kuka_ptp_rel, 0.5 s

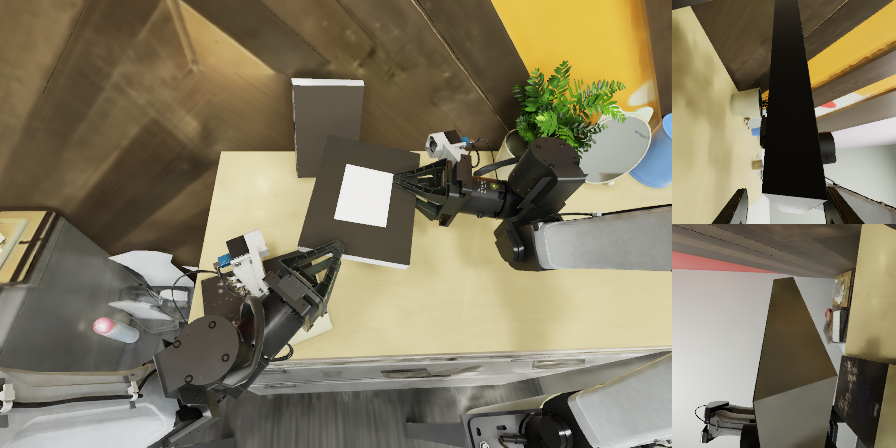R joints 4 100 35 63 -72 85, 339 -127 180, 24 97 -1, 5 -2 -100, 20. L joints -63 97 21 79 -19 -86, 229 -22 170, 72 -70 4, -6 0 100, 49. Camera 47 3 558, 51 -7 -85, -7 -100 4

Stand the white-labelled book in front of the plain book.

R: PTP_REL {A1 -0.02, A2 0.13, A3 0.17, A4 0.13, A5 -0.38, A6 -0.34}
R: GRIP(0.0)
L: PTP_REL {A1 2.48, A2 -5.98, A3 -4.50, A4 -1.44, A5 -5.88, A6 1.25}
L: GRIP(48.9)
